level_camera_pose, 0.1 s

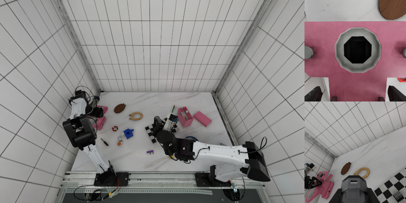R 31 603 363, -27 21 94, 80 59 10, 33. L -420 765 515, 5 97 25, 98 0 -19, 90. Camera 882, 0 76 64, 100 0 0
R508651341473521594580559510033 L395691379505597525598500481090

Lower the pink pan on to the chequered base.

R508651341473521594580559509000 L396693379505597525598500480090
